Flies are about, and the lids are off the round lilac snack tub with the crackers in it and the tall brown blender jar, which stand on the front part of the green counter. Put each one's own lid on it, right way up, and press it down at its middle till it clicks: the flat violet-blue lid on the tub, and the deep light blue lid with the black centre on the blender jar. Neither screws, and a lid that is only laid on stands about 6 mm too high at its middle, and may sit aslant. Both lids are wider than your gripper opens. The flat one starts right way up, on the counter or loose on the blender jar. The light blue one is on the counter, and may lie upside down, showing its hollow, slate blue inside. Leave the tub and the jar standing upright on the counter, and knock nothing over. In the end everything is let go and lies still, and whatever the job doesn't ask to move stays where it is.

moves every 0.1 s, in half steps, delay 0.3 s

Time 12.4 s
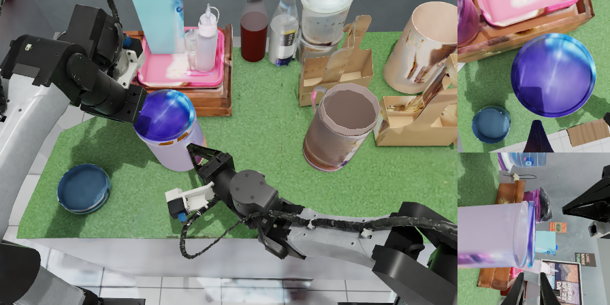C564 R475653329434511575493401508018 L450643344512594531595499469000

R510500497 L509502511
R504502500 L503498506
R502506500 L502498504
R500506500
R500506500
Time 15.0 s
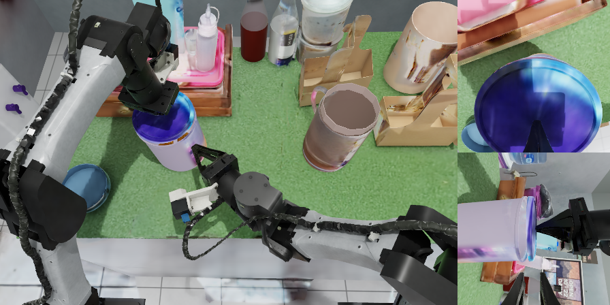C564 R477653328436511576493401509018 L458655351506599515594500465000

L500500500
hold
hold
R515510492490494497495 L501484508510500497500
R533520487477490496495 L502464518523500494500
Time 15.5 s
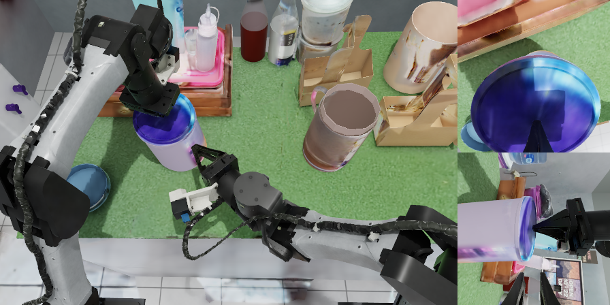C564 R477653328436511576493401509018 L458656350505599512594500465000

R567516483462490502493 L495448507528500497500
R595504486451494509494 L485436493530500503500
R615492484441496516495 L484426465530500513540
R622488475436496521495 L488428445529500523540
R621488467430496521500 L497440416526502534530
R620492459426494522500 L502450399522500542505
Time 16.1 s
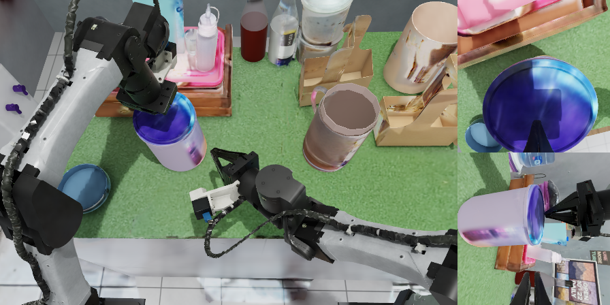C564 R489653327434521572494403524005 L457652351504598521594503465006

R616492454424492522500 L498462388521500548500
R611486450422490524500 L492468384523498550500
R610470454424492528500 L476492390523496552500
R608460455427494530500 L463506397525496552500
R610468460429496532500 L445532419529494549500
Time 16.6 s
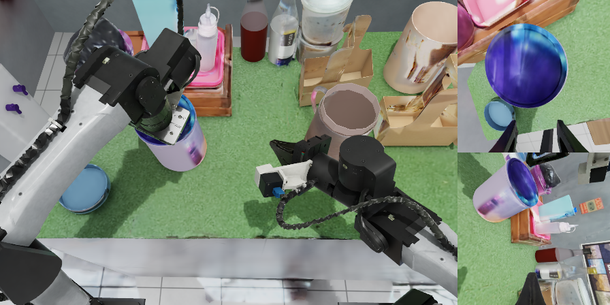C564 R518643325433533567512416553000 L462643333486593535588528461043

R609476463429498532500 L437548438531494545500
R608492473431500531500 L424562462532492539500
R605504481433498529500 L424566482536494532500
R602522491439498529500 L419570498537496526500
R600530500445496528500 L422572508537498522500
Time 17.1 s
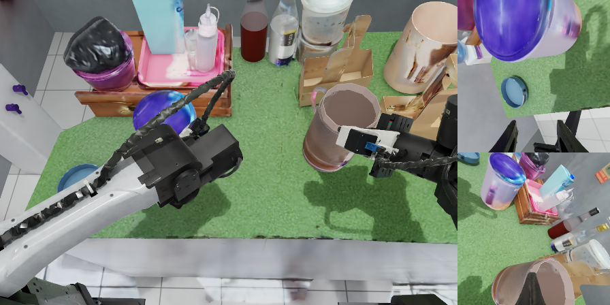C564 R547632326434544561531442576000 L458652313459580544572558461043

R595544508449494527500 L421572514534500521500
R592552517453494527500 L419572518532500521500
R581556522459494526500 L411568511523500526500
R573556525465494528500 L408562506513500531500
R554544520472496525500 L419544496503502532500
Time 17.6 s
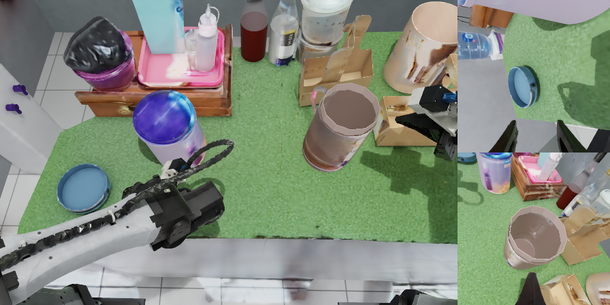C564 R574638333433555549542474587000 L441671309443563553557576470043

R542532518478498522500 L427534490495504533500
R516512502484498518500 L453516493495504525500
R499498494490498515500 L472502497498504516500
R491492487492500515500 L486494501501502510500
R491492489491500513500 L486494499501502510500
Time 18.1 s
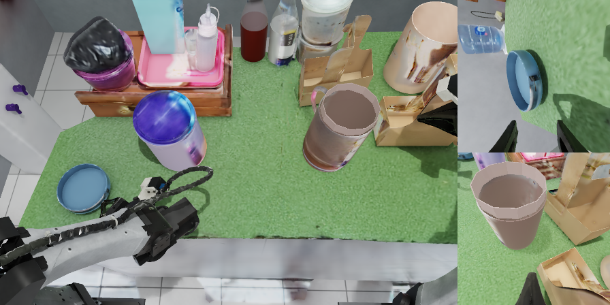C564 R590651341428557539543493590000 L425684307433552553543585471043

R491492489491502513500 L484494498501502510500
R493492489491502513500 L484494498499502510500
R493492491491502513500 L485496495499500508500
R495494494493502511500 L490496497
R496498498497500508500 L494496497
